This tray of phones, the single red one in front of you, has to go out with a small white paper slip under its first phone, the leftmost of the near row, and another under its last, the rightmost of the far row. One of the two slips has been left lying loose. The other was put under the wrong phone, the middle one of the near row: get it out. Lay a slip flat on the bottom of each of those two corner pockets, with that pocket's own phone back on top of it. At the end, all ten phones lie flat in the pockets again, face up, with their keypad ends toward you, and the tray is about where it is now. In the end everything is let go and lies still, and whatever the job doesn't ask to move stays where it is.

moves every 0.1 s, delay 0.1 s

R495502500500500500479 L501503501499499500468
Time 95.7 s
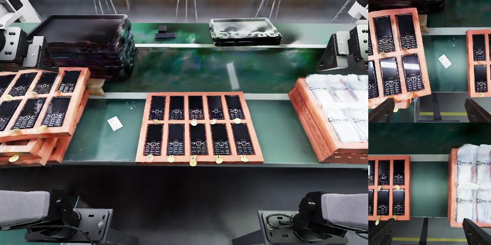C553 R593562332502587550600498499092 L416563334501586551600501495092

R490504500499500500479 L502505502499498499468
R477510499499500500488 L504511504498496499482
R467513499499501501500 L505515506497494498500
R474509498 L504511507498494499500
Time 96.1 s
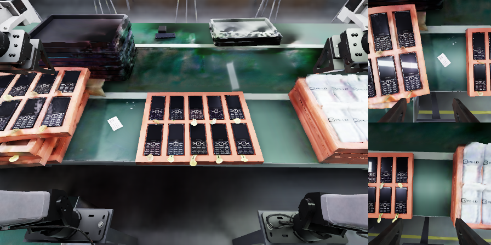C553 R588565332500588547600499503072 L418565334502587549600500496060

R475506499502505501500 L503512510499492498500
R474506500503507500500 L504516512498490498500
R465511499502506500500 L506522513497489497500
R475506500502506500500 L504516512498491498500
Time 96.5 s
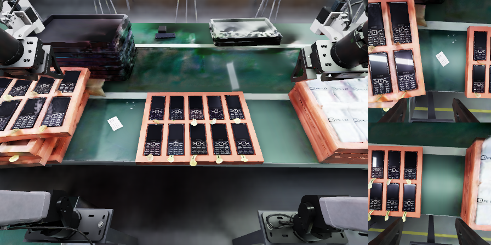C553 R578569332499589545600499505072 L420569335501589546600498500060

R478506501503507501500 L503517513498490498500
R476507502503508501500 L504519514498489498500
R467512501502506501500 L507525515497487497500
R475507501502506501500 L505519512498489498500
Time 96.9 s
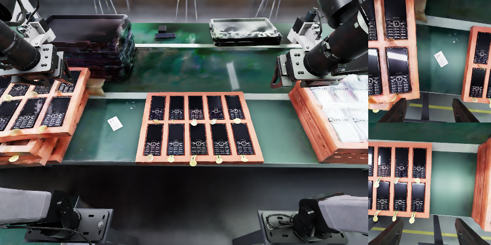C553 R566574331498590543600500506072 L422577338500591541600496509060

R477508503502507501500 L505518513498489498500
R474512504501507500500 L505519514498488498500
R465518503499506500500 L507525515496487497500
R474515504499506500500 L505521512497489498500
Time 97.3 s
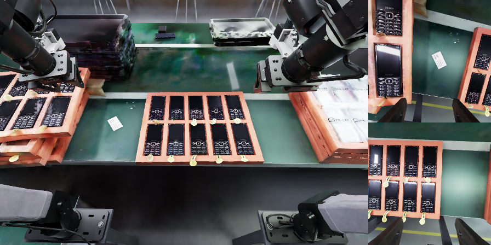C553 R556577330497590543600501506072 L425583341499593536598494517060

R476514505500507500500 L505520512497489498500
R473513504501507500500 L506520512498488498500
R464517503500505500500 L508525513496487498500
R474514503500505500500 L506521510497490499500
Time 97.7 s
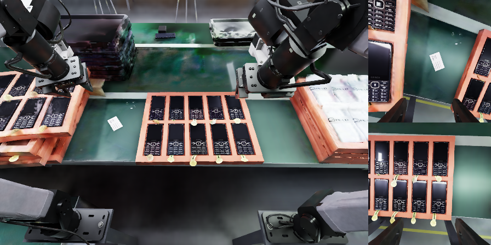C553 R545582330496591541600502505072 L427590344499595532596492527060

R475514504500506500500 L505521511497489498500
R472513503501506500500 L506522511497488498500
R463517502500505500500 L508526512495487498500
R472512504501505500500 L506522509496490499500
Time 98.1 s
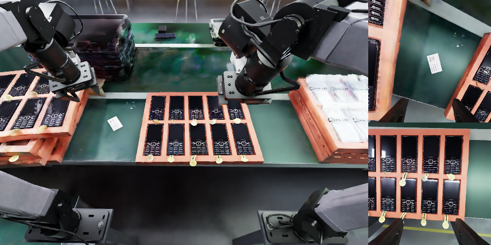C553 R535588329497592538600502505072 L430596347498596527593491536060

R473509506502505501500 L505521509496490498500
R470506507503506502500 L505522508496489498500
R461508506502504502500 L507526510495488497500
R469505506502504502500 L507522507495490498500
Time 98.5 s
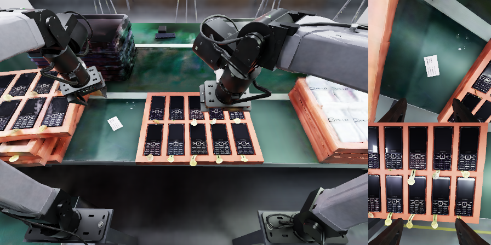C553 R527593329497593536600501504072 L431602349498597523590491543060

R469505506502504502500 L507521506495490498500
R467506505502505502500 L507521505495490497500
R459509505502504502500 L508524505495489497500
R469508504502504501500 L506520504496492497500
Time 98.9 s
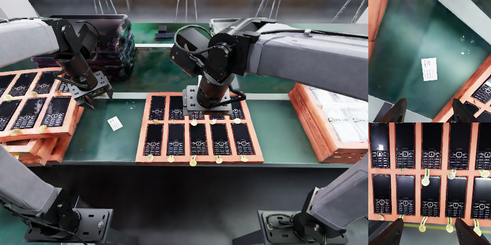C553 R515598329496594534600503504072 L433609352498598518585493552060

R470508504502504501500 L506519502497494498500
R468507505502504501500 L506519502498497498500
R459509505502504501500 L507523502498498498500
R469508503501503500500 L506520501
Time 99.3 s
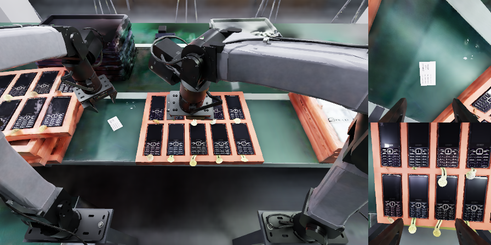C553 R504602329495594533600504504072 L433614353497599516582493556060

R470510502501504500500 L506517501
R469510503501504501500 L505515501
R461513502500503501500 L505517500
R471512500 L505515499
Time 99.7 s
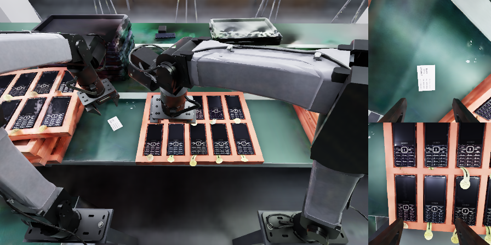C553 R493606329494595532600505503072 L434618354498599516582493557060

R472514499 L505515499
R474514499499503500500 L505513499
R471515499498503500500 L504513498
R479514497498502499500 L504512497
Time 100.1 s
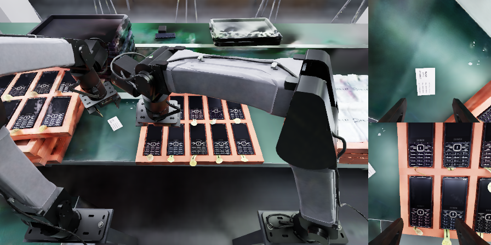C553 R483611330493595532600507503072 L434621354498599516582493557060

R486515496498502498500 L504509497
R491514495498502497500 L504507497
R491514496498502498500 L504507497
R492514495498502497500 L504507497497499499500
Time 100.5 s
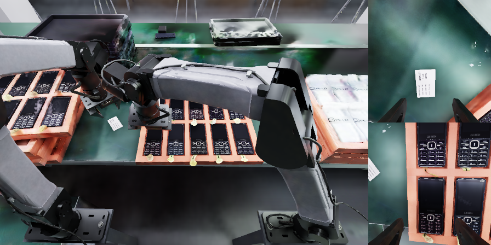C553 R478615330493595531600507502072 L434622354498599517582492557060

R494512495498502497500 L504507496497499499500
R496510496498502498500 L503506496
R498510496498502498500 L502503497
R500512496498501497500
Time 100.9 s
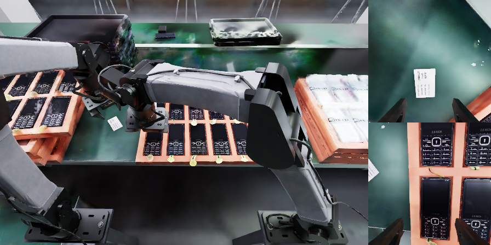C553 R476618330493595531600507502072 L435624354498599515582493557060

R500515495498501497500
R501515495498501497500
R501512495498501497500
R501512495498501497500
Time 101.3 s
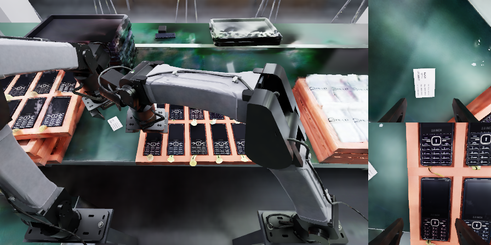C553 R475619330494595530600506502072 L435624354498599515581493558060

R502512495498501497500
R502512495498501497500
R501511495498501497500
R502510495498501497500
R502507496
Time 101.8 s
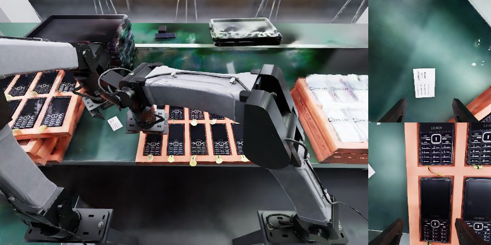C553 R475620330494595530600505501072 L435624354498599515581493558060

R502501497
R502498499
R501498500
R501498500
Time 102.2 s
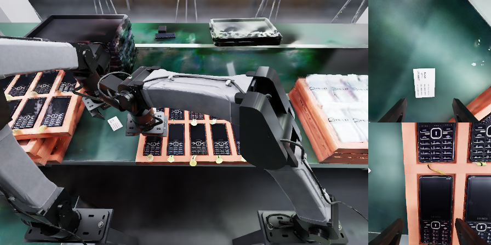C553 R475622329496596529600504501072 L435624354498599515581493558060

hold
R501498500
hold
hold
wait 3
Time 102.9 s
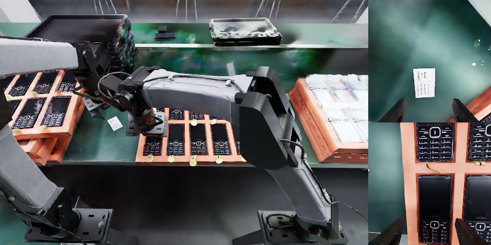C553 R475622329496596529600504501072 L435624354498599515581493558060

R499498501
R499498501
hold
hold
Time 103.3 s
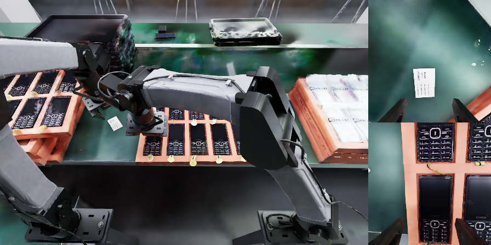C553 R475621329496596529600504501072 L435624354498599515581493558060

hold
R501507500500500499500 L500506499498500500500
R502513499499500497500 L500512498496500500500
R504520499498500496500 L500517497494500501500
R505525498498500495500 L500519497494501501500
R504521499498500496500 L500511499497500500500
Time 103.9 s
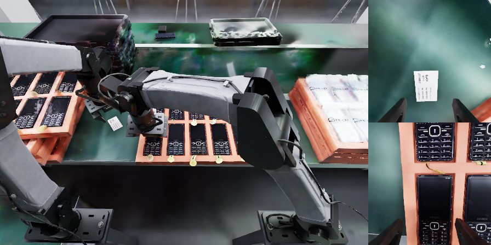C553 R476624329497596528600502501072 L435628353498599510581496558060

R504517499499500496500 L500509500497500500500
R504515499499500497500 L500509500498500500500
R504514499499500497500 L500511500497500500500
R504515499499500497500 L500510500497500500500
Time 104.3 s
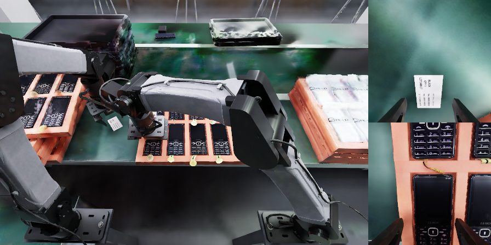C553 R476626329500596527600500501072 L435632352497600506582499558060

R504516499499500497500 L500508500
R504515499499500497500 L500504501499500500500
R504513499 L500502502
R503511499 L500502501
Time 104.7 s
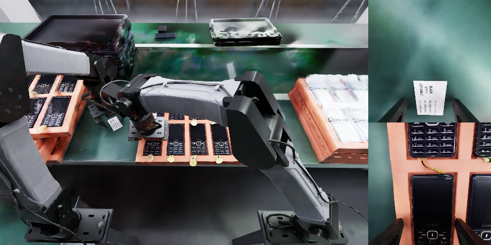C553 R476628329501596526600499501072 L435635351497600502582501558060

R503510499 L500504500499500500500
R503510499 L500506500498500500500
R503510499 L499505499
R503510499 L499504500
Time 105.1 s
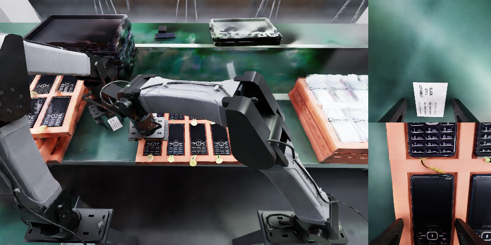C553 R476628329501596526600499501072 L435636351497600502582502558060

R503508500 L499504500
R503507500 L500504500
R502505500 L500504500
R503504500 L499504499
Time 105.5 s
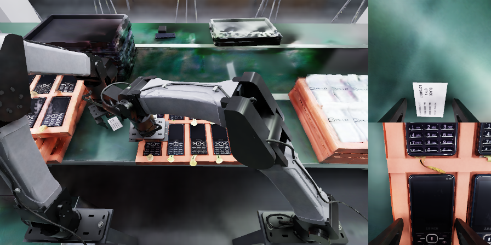C553 R476629328501596526600499501072 L435636351497600502582501558060

R502504500 L499504499
R502504500 L499504498
R502504500 L499504498
R502504500499500498474 L499504498498500500481
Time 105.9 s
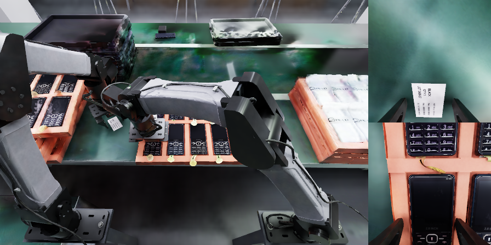C553 R476629328501596526600499501072 L435636352497600502582501558060

R502504500499500498474 L499504498498500500481
R502504500499500499485 L498504496498500501489
R502503500499500499492 L497504495
R502504499499500499492 L498504495
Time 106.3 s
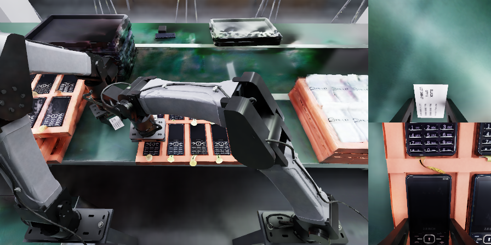C553 R476630329501596526600498500055 L436636352498600502582500558042

R502504499499500499492 L497504495
R502503499 L498504495498500501480
R502504500 L497504495498500501480
R502504499 L498504495498500501485
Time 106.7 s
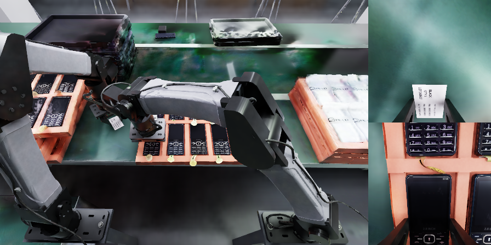C553 R476630329501596526600499500055 L436636352498600502582500558038

R502504499 L498504495498500501485
R502504499 L498504495498500501485
R502499500 L498499495499500501490
R502495500500500500490 L498494496500500501490
R501484500502500503490 L498482499503500501490
R500472501503500505490 L498470501506500500490
R506459502504500508490 L499455503510500500490
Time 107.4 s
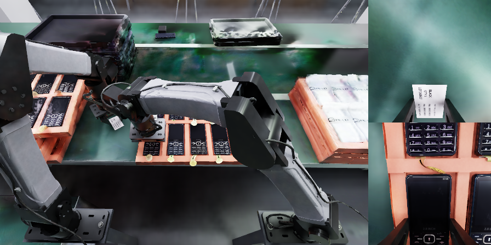C553 R476630328501596527600499500055 L436636352498600502582500558038

R512446502506500511490 L500440506514500499490
R526447502504500509490 L507438504515503499490
R536450502503499506490 L513444501513506499490
R542457505502499503490 L518453496511508500490
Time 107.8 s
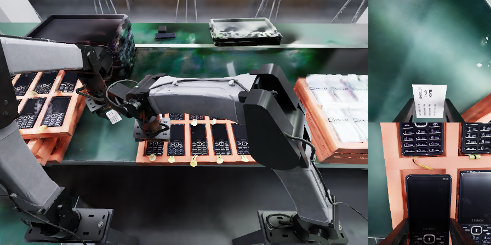C553 R482625327498596528600502500055 L437625353500599511582494557038

R542464507502499503490 L525463489507512500490
R539467506502498504490 L530469485506515500490
R538468506503497505490 L534473481505517501490
R520467507504497508490 L523478485504512501490
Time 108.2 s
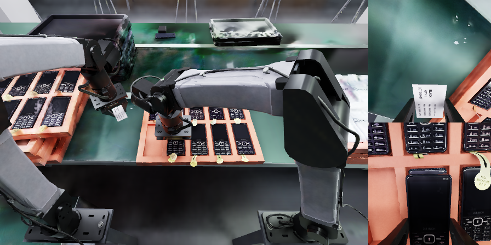C553 R497624326505597525600495498055 L444620351501599515587492548038

R516467509505497508490 L522481481503512501490
R516469509505497509490 L524483478503514501490
R524472507504497507490 L529483475503516501490
R524471508504497507490 L535483473503518500490
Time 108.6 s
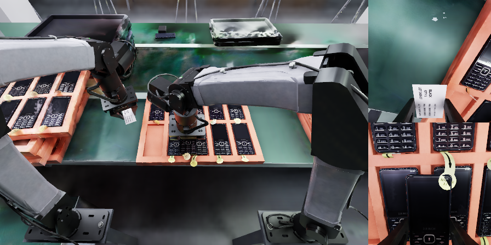C553 R507624326507597523600493499055 L454619346503599514593492536038

R517470510505497508490 L534484474503518500490
R512472509505497508490 L530485475503517500490
R509473508505497508490 L528488476502518500490
R507474508506497508490 L525491478502518500490
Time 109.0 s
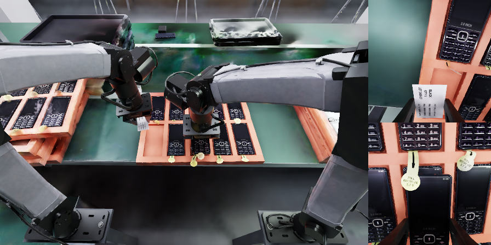C553 R517623326509597521600491499055 L467618338505599513598492516038

R503473508506497508490 L519493481502516500490
R498473508506498508490 L513499485501511501490
R494473509506498508490 L508503489500506501490
R493473509506498508490 L506505493
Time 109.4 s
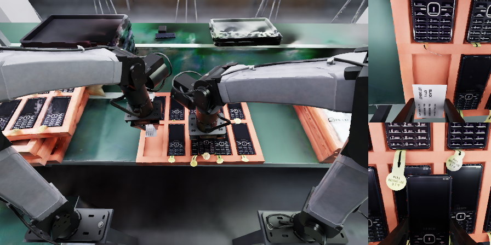C553 R521623326510597520600490500055 L475619332507599512600493500038

R493473509506498508490 L506506495500501501490
R493473509506499509490 L505503497
R492473509506499509490 L504502500
R493475508506499508490 L503501502503499499490
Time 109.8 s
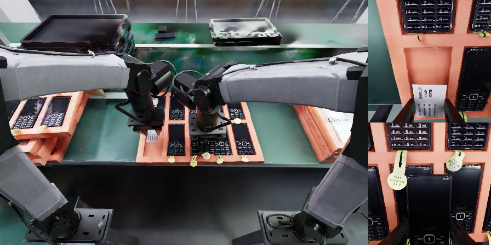C553 R521623326509597520600491501055 L477622329504600508600496497038

R493482507505499506490 L502503503503499499490
R494489505503499504490 L503503503
R495495504 L503502503503499499490
R496497503 L503499504503499499490
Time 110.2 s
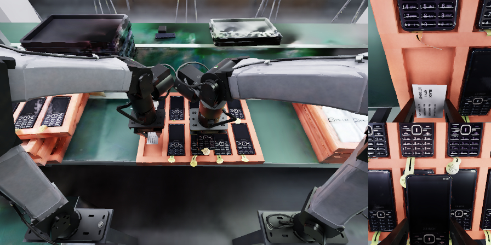C553 R520618327503597525600496501055 L476625328503600507600497497038

R497497503 L503496504503499498490
R499498502 L503494504504499498490
L503493504504499498490
L503493504504499498490
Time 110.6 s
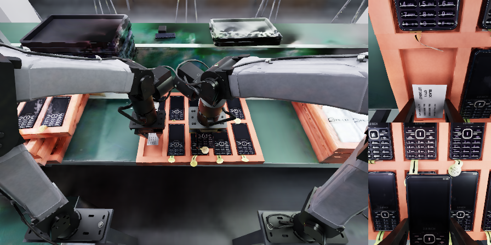C553 R519617328502597525600498501055 L477626328503600506600497497038

L502493504504499498490
L501494503503499498490
L500494502503499499490
L500493502
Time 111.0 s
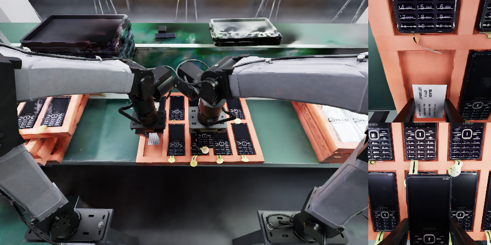C553 R520617328502597526600498501055 L477626329504600507600497497038

L500494501
L500496501
hold
hold
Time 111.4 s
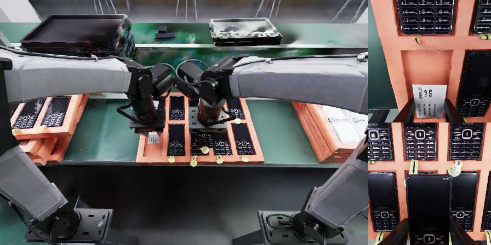C553 R520617328502597526600498501055 L477625329504599510600496498038

hold
L500506499498500501490
L499510499497500502490
L500511499497500502490
L499514499496500503490
L499517498495500504490
L499519498494500504490
L499516499495500503490
L500514500496500503490
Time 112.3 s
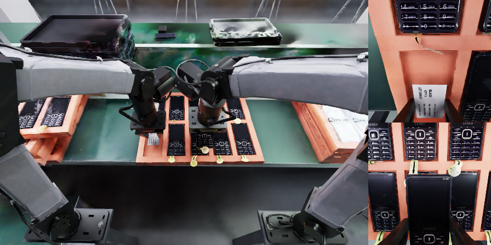C553 R520617328502597526600498501055 L477627329502600507600498498038

L500514500496500503490
L500514500496500503490
L500513500496500502490
L501510500497500502490
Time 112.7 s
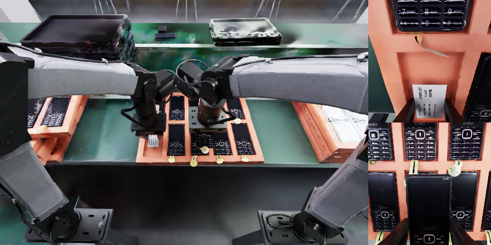C553 R520617328502597526600498501055 L476629328500600505600500498038

L501508501
L501508501
L501508501
L501507501
L501505501
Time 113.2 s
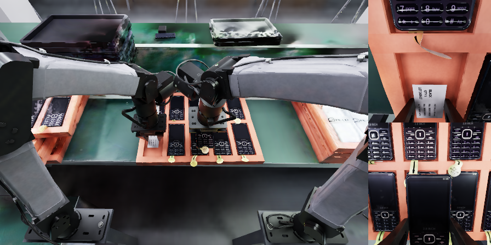C553 R520617328502597526600498501055 L476630328500600504600500498038

L502501502
L502499502
hold
hold
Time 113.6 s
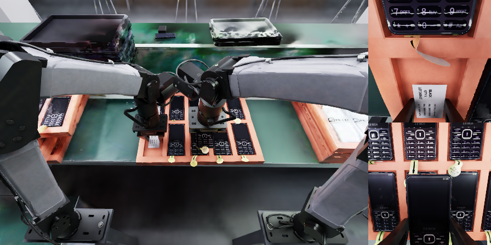C553 R520617328502597526600498501055 L477632329499600503600501498038

hold
hold
L499500499499500500514
L499500499500500500508
L500500499500500500505
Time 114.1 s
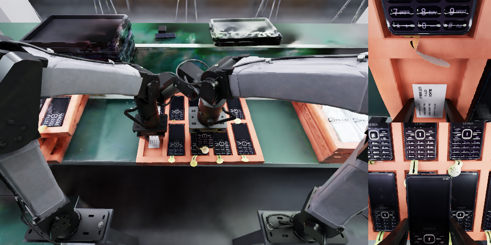C553 R520617328502597526600498501055 L477632329499600503600501498043

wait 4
L500496500501500499500
L501491500502500498500
L502479502505500496500
L503466504508500493500
R497500500 L501454511512500490500
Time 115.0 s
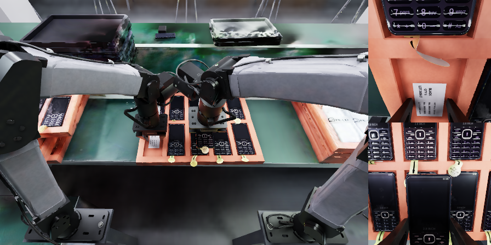C553 R520617328502597526600498501055 L477631329500600504600500498045

R493500500 L498448517513500489500
R493500500 L497460514510501492500
R488499500 L487473521504501496526
R483499501501501500490 L479484526499502500526
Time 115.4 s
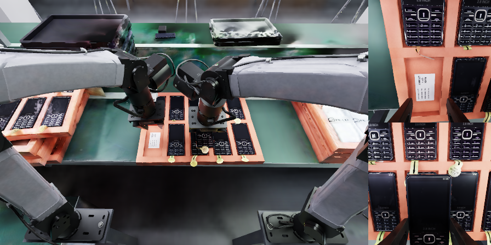C553 R519616328501597526600498501055 L478618334509598516600491499050

R479500500 L473487532496502502515
R483505498 L479494523495503503500
R479508497499502498490 L479500517493505504500
R473508498 L477501517492505504500
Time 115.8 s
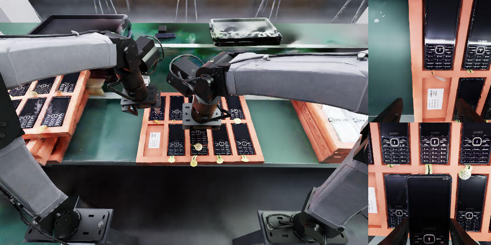C553 R514614329498596528600502503055 L471614345507598517600493501070

R465506499500502499490 L473500526492504503500
R474507498 L476501520494503502500
R475507497499503497490 L477501518493504502500
R471507497499504497490 L477501518492505503500
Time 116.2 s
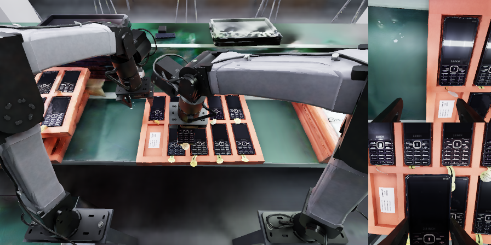C553 R505613329494595530600505504055 L465615354504599514600496501070

R465507497500503497490 L477500523492504503500
R461509495500503498490 L475502520492503502500
R462510495500503497490 L476502514492503503500
R467511497500504496490 L481501508493504502500
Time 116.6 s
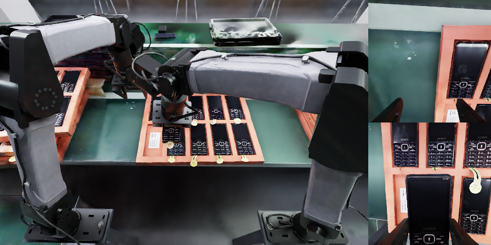C553 R493611330491595531600508504055 L459615364502599510600498500070

R470515497500504496490 L484501505493504502500
R476519495500504495490 L486501502493503502500
R480521495499504495490 L487502501494502502500
R488520495499503494490 L490502498495502501500
